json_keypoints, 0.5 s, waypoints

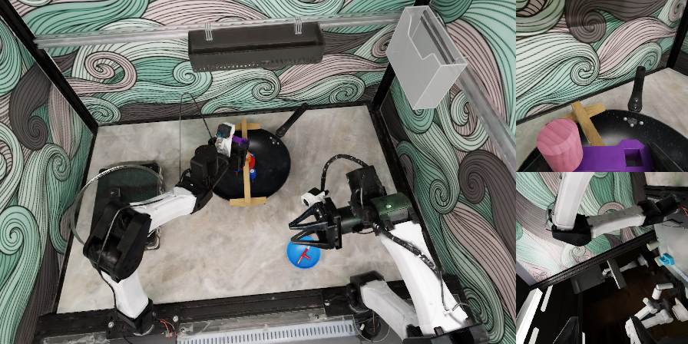R 108 -117 329, -13 99 -8, -41 -13 -90, 39. L 464 4 205, 85 -49 -19, -50 -87 0, 68. Camera -116 -31 968, 52 -2 -86, -9 -100 -3
{"right": {"points": [123.9, -236.0, 338.0, 120.0, -113.7, 355.3, 96.1, -121.1, 302.1]}, "left": {"points": [361.8, 63.2, 227.5, 441.8, -33.8, 204.5, 485.8, 42.4, 204.8]}}

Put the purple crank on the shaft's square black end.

{"right": {"points": [123.7, -235.9, 337.6, 119.7, -113.7, 354.6, 95.9, -121.0, 302.0]}, "left": {"points": [362.8, 61.6, 212.0, 454.1, -15.9, 187.3, 476.8, 24.9, 187.4]}}
